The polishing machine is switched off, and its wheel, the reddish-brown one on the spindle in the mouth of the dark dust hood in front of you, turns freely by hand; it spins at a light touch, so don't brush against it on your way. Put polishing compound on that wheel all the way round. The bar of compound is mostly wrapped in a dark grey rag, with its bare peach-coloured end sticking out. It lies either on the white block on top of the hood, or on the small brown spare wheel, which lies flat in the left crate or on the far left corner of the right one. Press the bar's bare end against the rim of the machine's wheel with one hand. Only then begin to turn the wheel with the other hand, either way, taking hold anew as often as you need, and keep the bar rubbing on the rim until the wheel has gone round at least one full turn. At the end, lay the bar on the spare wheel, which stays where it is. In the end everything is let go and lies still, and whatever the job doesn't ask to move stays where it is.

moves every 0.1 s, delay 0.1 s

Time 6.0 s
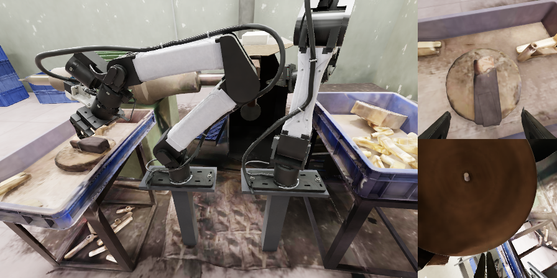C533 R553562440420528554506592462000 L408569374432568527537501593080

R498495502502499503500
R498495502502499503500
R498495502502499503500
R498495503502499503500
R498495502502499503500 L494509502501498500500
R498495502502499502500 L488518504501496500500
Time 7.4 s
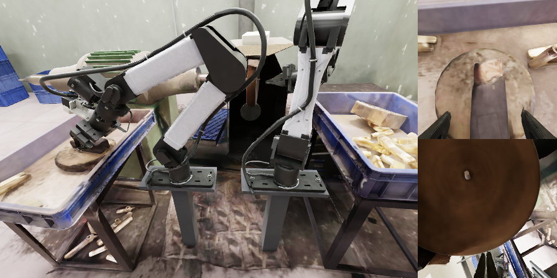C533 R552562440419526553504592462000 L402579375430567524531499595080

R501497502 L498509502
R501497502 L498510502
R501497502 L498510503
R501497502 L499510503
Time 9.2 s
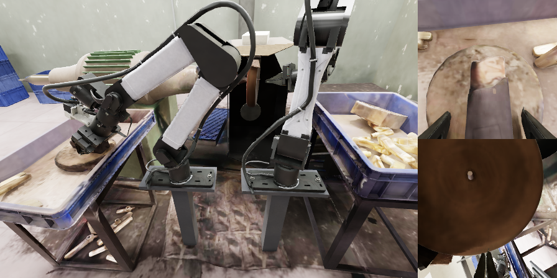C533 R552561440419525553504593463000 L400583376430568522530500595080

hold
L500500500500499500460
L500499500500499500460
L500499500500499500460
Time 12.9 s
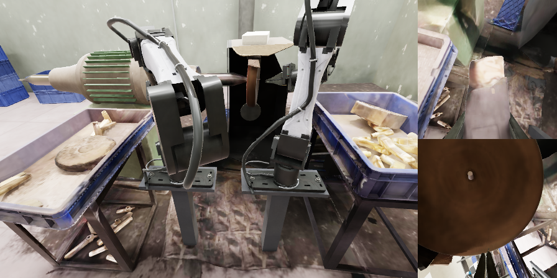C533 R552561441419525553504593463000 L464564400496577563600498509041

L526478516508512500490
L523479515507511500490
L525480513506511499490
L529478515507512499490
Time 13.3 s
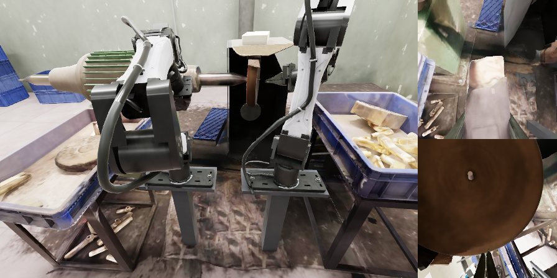C533 R552561441419525553504593463000 L473563404506576564600498492041

L527477514508511499490
L529476512508511498490
L532474512508511498490
L533473512508512498490
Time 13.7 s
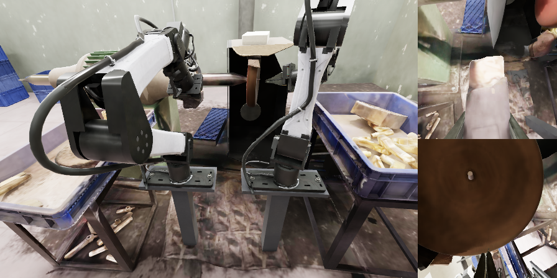C533 R552561441419525553504593463000 L484562407518575563597498475041

L535474512508512497490
L537473512508513497490
L536473511508512497490
L537472511507513496490
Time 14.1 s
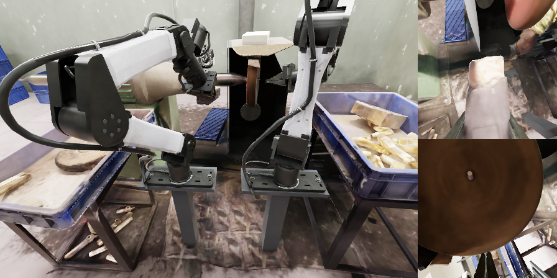C533 R552561440419525553504593463000 L497561409529574561591499458041

L539472512508514496490
L537471511508513495490
L540473511507515495490
L542474512507517496490
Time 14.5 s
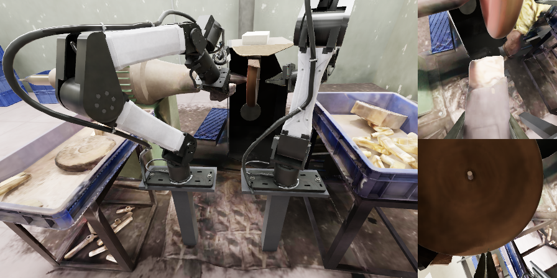C533 R552561440419525553504593463000 L508560412537574557584499446041

L538473511508516495490
L533479516507514495490
L527484520506511495490
L521484519506508496490
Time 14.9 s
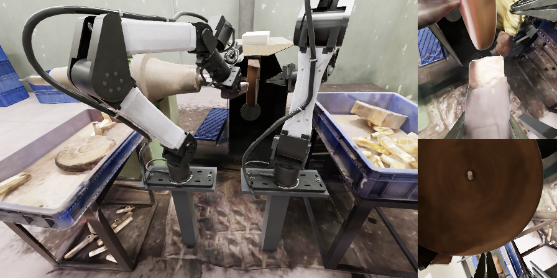C533 R552561440419525553504593463000 L519560416544573553577500436041

R498500503 L515485518506506496490
R495501506 L512482520506504495490
R494500505 L509483518506503495490
R494501504497501502500 L507484517505502496490
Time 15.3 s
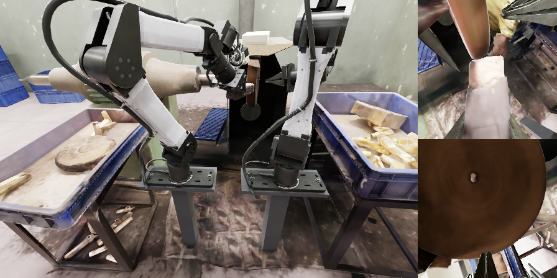C533 R551561442419525554506594466000 L523563420547572551573500432041

R496501504497501502500 L507482516506502495490
R495502504496501502500 L506484515505502496490
R496502504496501502500 L506484514505502496490
R496502504497501501500 L506484513505501496490
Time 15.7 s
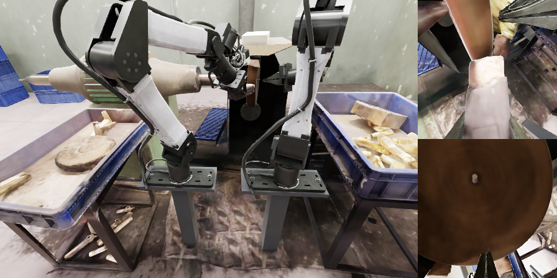C533 R550561444419524554505594466000 L524565423547572551573500432041

R496502504497501501500 L506483514505501496490
R496502504497501501500 L505484514504501496490
R498502502496501501500 L504483512504501496490
R500503501496501500500 L504480511505501495490
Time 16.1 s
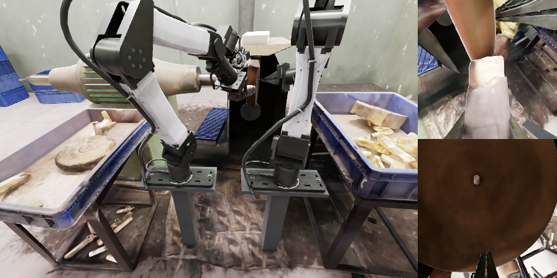C533 R548561445419523554504594466000 L525567425547573550573500432041

R501503500 L504477510506502495490
R501503501 L504477509506502495490
R501502501 L504477509506502495490
R501503501 L504477509506501495490
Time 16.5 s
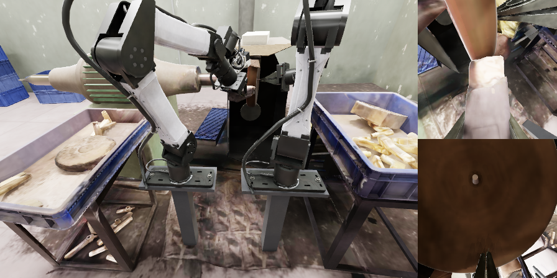C533 R548561445419523554503593465000 L525567425547573550573500432041

R501502501 L504477509506501495490
R501503501 L504477509506501495490
R501502501 L504477509506501495490
R501502501 L504477509506501495490
R501503501 L504478509506501496490
R501503501 L504479508506501496490
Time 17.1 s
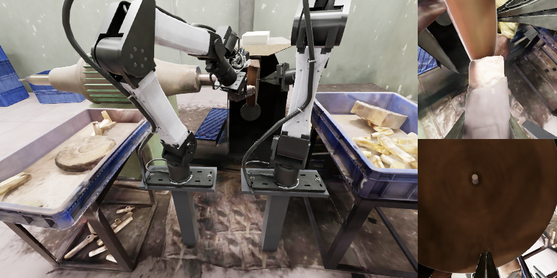C533 R548561445419523553503593464000 L525567425548572550573499431041

R501502501 L504480507505500497490
R502503501 L503481507505500497490
R502503501 L503482507505500497490
R502502501 L503483507505500497490
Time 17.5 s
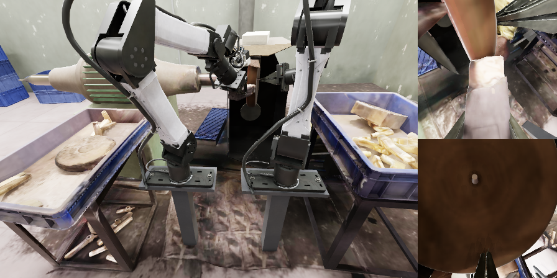C533 R548561445419523553503593464000 L525566426549572550572499431041

R501502501 L503483507505500497490
R502502501 L503483507505500497490
R502502501 L503483507505500497490
R502502501 L503483507505500497490
R502502501 L503483507505500497490
R502502501 L503483506505500497490
R502502501 L503483506505500497490
R502501502 L503483507505500497490
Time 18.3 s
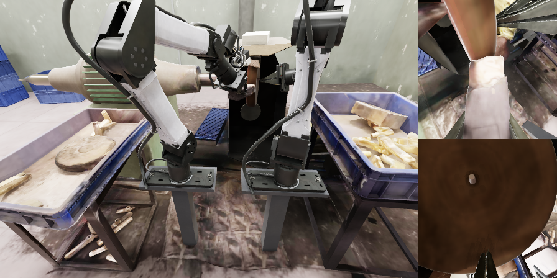C533 R548561445419524553503593463000 L525566426549572550572499431041

R501500502 L503483507505500497490
R501499502 L503483507505500497490
L503483507505500497490
R487494497501496502500 L503483506505500497490
R473489493502493505500 L503483506505500497490
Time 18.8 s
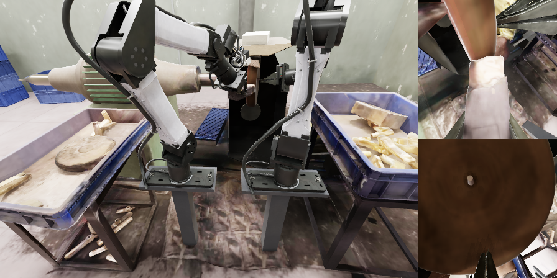C533 R548562445419525553504593462000 L525566426549572550572499431041

R473489493502493505500 L503483506505500497490
R469487490501492508500 L503483506505500497490
R459484487501488512500 L503483507505500497490
R458484486501487512500 L503483507505500497490
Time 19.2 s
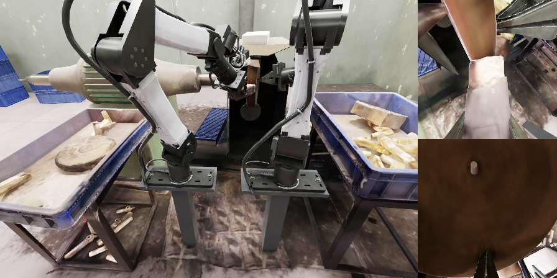C533 R544560444419525553505593465000 L525566426549572550572499431041

R460491486499487510500 L503483506505500497490
R460499486499487508500 L503484506505500497490
R460507486503486505500 L503484506505500497490
R460516485505486502500 L503484506504500497490
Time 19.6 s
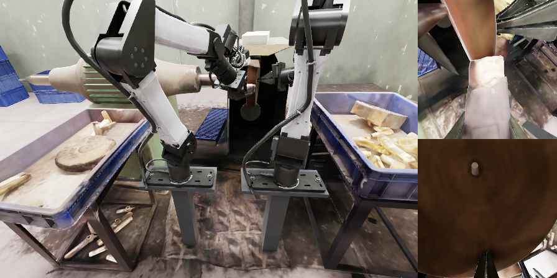C533 R544560444420525555506594465000 L525566426549572550572499431041

R460524487508486499500 L504483506505500497490
R460530488510486496500 L504483507505500497490
R459533492511485494500 L505482507505500497490
R459537496511485492500 L505482507506500497490
